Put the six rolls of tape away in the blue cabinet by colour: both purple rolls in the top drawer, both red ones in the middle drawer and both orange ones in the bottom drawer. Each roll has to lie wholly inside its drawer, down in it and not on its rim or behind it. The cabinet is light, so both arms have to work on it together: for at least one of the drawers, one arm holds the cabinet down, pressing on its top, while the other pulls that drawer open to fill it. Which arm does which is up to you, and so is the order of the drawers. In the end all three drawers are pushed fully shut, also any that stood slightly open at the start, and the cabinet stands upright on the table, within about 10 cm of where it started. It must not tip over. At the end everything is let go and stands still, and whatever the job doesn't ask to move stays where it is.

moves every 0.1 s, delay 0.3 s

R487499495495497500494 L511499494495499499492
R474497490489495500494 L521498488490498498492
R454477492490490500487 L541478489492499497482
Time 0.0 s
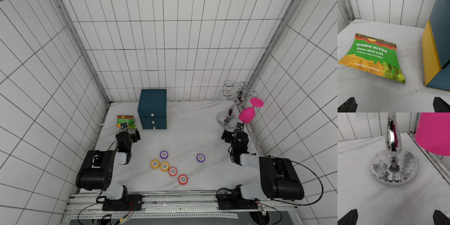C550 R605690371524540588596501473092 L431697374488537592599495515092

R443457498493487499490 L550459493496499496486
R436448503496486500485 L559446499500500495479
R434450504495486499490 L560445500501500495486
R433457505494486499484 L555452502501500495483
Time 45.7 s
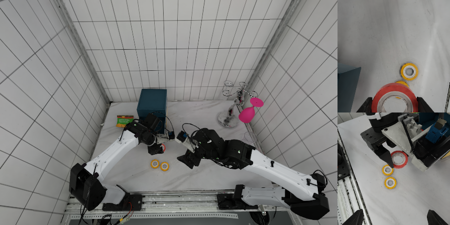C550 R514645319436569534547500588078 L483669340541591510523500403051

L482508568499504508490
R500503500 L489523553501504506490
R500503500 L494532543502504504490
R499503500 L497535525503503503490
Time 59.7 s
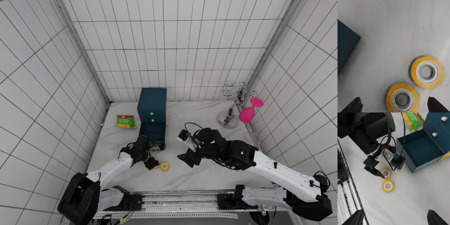C550 R514643319435567537549499587078 L475704330543588520540501409079

L497509491498504501500
L498507492499503501500
L497507491498502501500
L497507491
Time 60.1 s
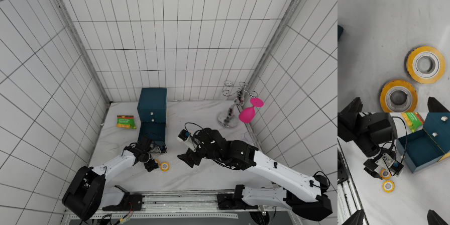C550 R514643319435567537549499587078 L475707329541590517537500407079

L498506492
L499503494
L500501496
L500501498
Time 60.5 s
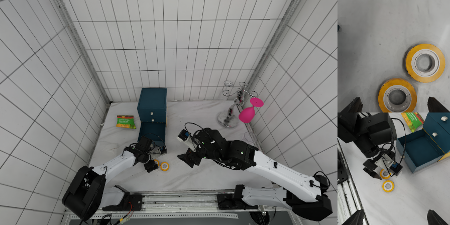C550 R514643319435567537549499587078 L474709327540590516536500407079

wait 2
L502505501501500499500
L503510503502500498500
L502513502501500498500
L501513501499500499500
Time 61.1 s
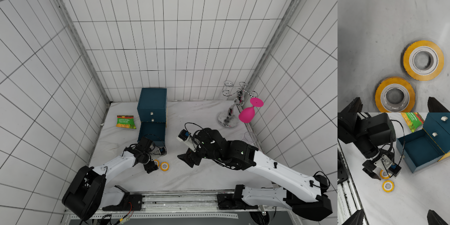C550 R514643319435567537549499587078 L474709327540590515535500406079

L502507503
L503503503
L503500503
L503500503
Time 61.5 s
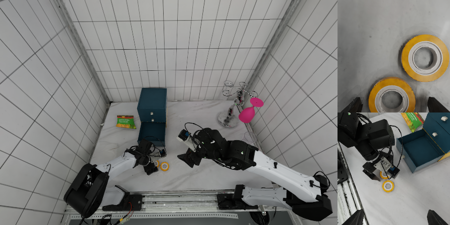C550 R514643319435567537549499587078 L473713326540591514535499406079

L502500502
L502500502
L502502502501499499481
L502504502501500499481
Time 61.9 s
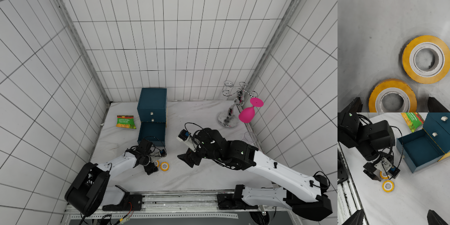C550 R514643319435567537549499587078 L474714326540591514535499406079

L501504501500499500467
L500503501500499500477
L495488493496499502460
L491474486492498504460
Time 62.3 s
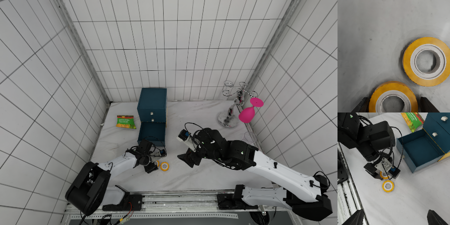C550 R514643319435567537549499587078 L474714327541590515535500406057

L494451501493488501460
L500433521497477497490
R489509502501496502500 L502430543499464495490
R478519503503492504500 L498435556499455495490
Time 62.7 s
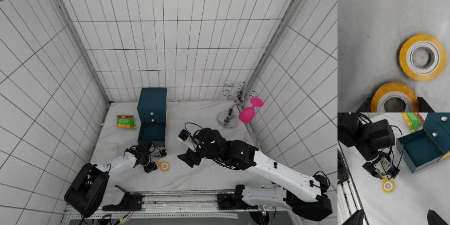C550 R514643319435567537549499587078 L474709325540591513536497407053

R467540505503487503500 L493454566496449497490
R459553507503485502500 L490470572494446498490
R456562508502484500500 L489497574493449500490
R456563510502484501500 L489513576493453501490
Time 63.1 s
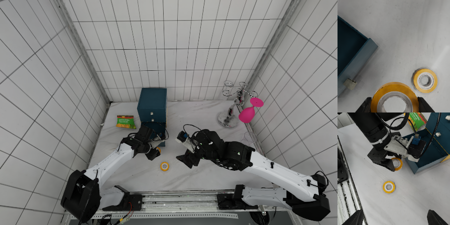C550 R512648319434567535546499589078 L478689339541587527560496420053

R457562510503484501500 L491527566496463501490
R458563510503484501500 L494532559499472501490
R461563509502485501500 L496531542503482500490
R464562509502487500500 L498528533505488500490
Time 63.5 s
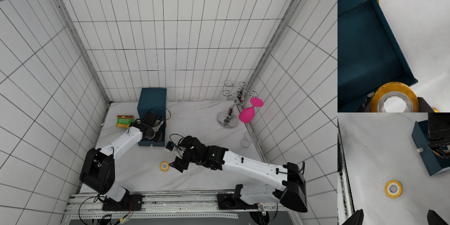C550 R500675321435573522531499595078 L478691362526591533590490458053

R478553505501491500500 L497525522505492501490
R490544501500494499500 L494528512502494502490
R495523499500496501500 L492521507501495503490
R495509500500498502500 L492511506501495502490
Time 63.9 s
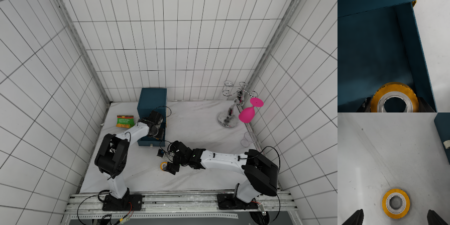C550 R491699323438577513520499598078 L479703369522591535594489468053

R495502501500498503500 L493501508503495502490
R497502500 L493499508503495502490
R499503499 L493500507502496502490
R500505499 L492500506502496502490
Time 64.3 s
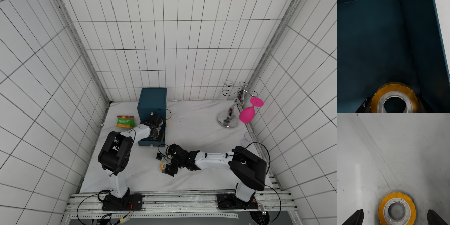C550 R490704323437577512518499598078 L479708369521592534595489469053

R501505499 L493500505501496502490
R502505499 L495501503501497502490
R501503499 L498501501
hold
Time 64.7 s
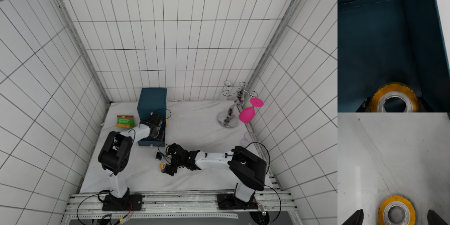C550 R489704323436576512517499599078 L478708370520591535595490471053

hold
hold
hold
hold
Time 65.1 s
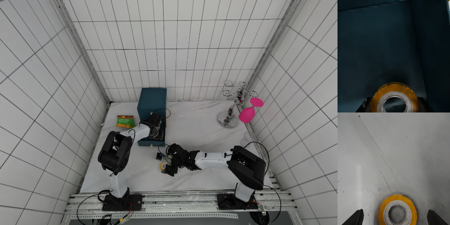C550 R490705323436576511516500599078 L477708371517591537596492474053

hold
R499505502 L501500500500501499514
R497511505501500501500 L501500500500501499513
R499514504 L497486492497501501512
R501515502500500500500 L494472483494501502500
R501507500 L488448476497504502500
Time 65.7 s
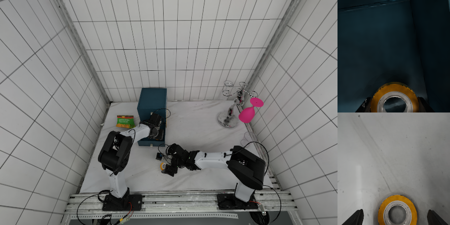C550 R490706323436576511516500599078 L477708371517591537596492474059

L485424474503508499500
R498498501 L472424460508510499506
L460438449510510499506
L450471432508505501507
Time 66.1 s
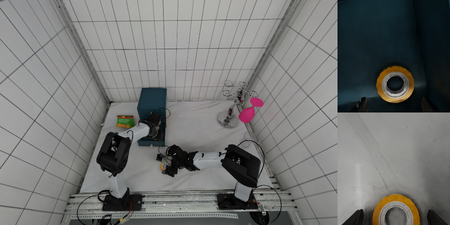C550 R490710323437577510516500599078 L475703367516593533596493473065

L446495424506500502505
R500502500501500500481 L449508426506495502506
R500503500501500500481 L451511432508492502500
R501504500500500500468 L461509449509492502500
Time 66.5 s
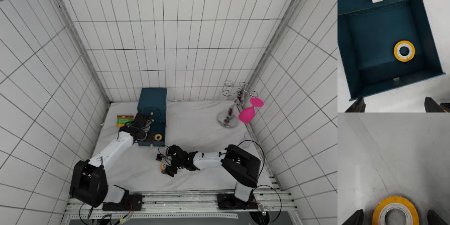C550 R490710324436576511516500599078 L460685348518588545595496469074

R501505500500500499477 L470508462507493502500
R507491497498500495460 L483505480504496502500
R513478493496500491460 L491503490
R506453507498500492460 L496503495
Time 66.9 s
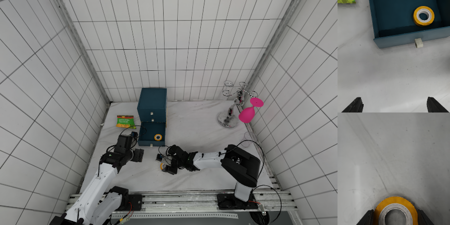C550 R489710324436576511516499599053 L447688330514582555598499478077

R496430522502500496490 L497501496
R480420546507498502490 L497501496
R475425556509496503490 L497501496
R472448562509492502490 L498501497
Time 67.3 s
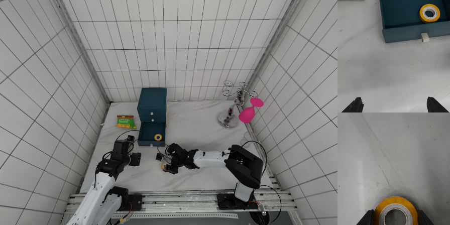C550 R489702326440579509516500599053 L445689328512581557598499480077

R470474565508489501490 L499501498
R471505565507486500490
R471519567507484501490
R472531558506486501490
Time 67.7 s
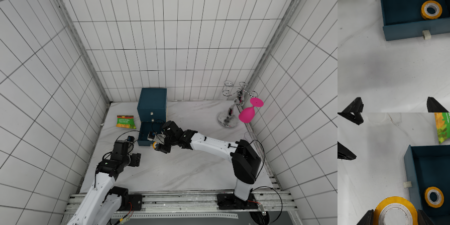C550 R477677350431570518513488598053 L445689327512582556598500479077

R473536549505489502490
R477537527503492502490
R479534515503494502490
R481529503501495502490
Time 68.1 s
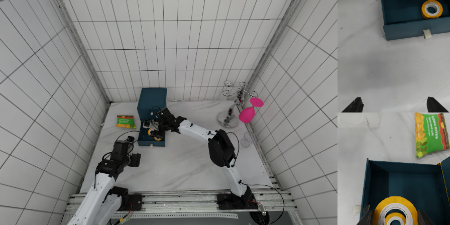C550 R469686371429569516505482598053 L445689327511582556598500479077

R481524500501496502490
R485511498501497502490
R487500497502498502490
R489492497502498503490
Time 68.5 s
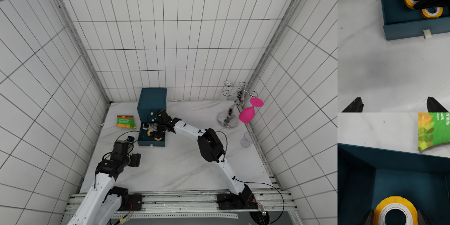C550 R465703378430570513500482598053 L445689327511582556598500479077

R490489498502498503490
R491490498502499503490
R492491497
R493492497
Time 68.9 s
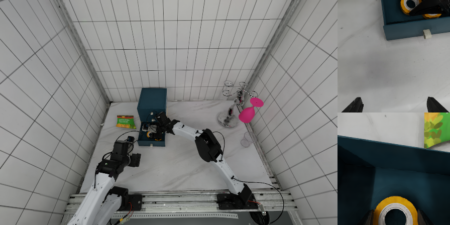C550 R464706378429570513500482598053 L445689327511582556598500479077

R495493498
R497494500
R499495501
R500497501
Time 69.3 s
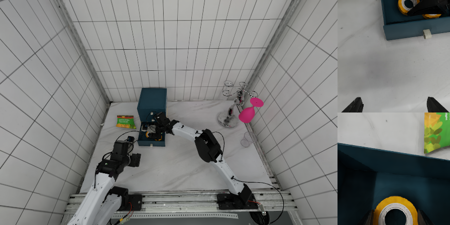C550 R462705377428568512499481598053 L445689327511582556598500479077

hold
hold
hold
hold
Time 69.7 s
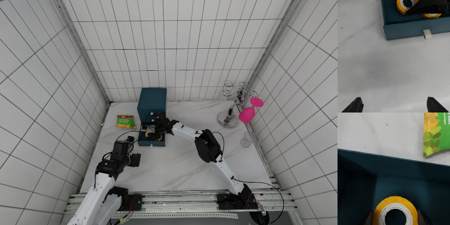C550 R461704377428568513499480598053 L445689327511582556598500479077

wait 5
R501499500500500500514 L505496515510495497500
R501499500500500500512 L511494529521489495500
R508486498499500498511 L522496536529488493489
R515474495497500497500 L528494540534487492489
R531453495496508496500 L528492538533488491488
R543433497496515495500 L527490537531488490494
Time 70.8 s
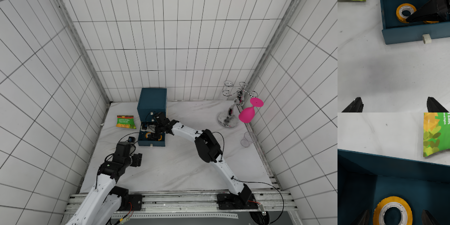C550 R461704377428568513499481598065 L448693330511576564598502482073

R562432500494530494505 L523488533529489490491
R576443505492542492505 L522487530527490490494
R587475497487549491507 L521484527526491490493
R589499492485551492505 L520483525525491489495
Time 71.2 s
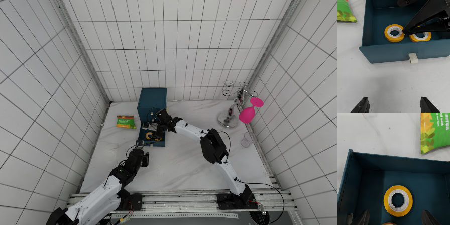C550 R468691374431570514505485599065 L457699336510562578599503485060

R585519485484549493507 L518485522522492490493
R579524484487546495500 L516490518519493492500
R561520487491535496500 L514490515516495493500
R547516490495526497500 L513491512513497493500
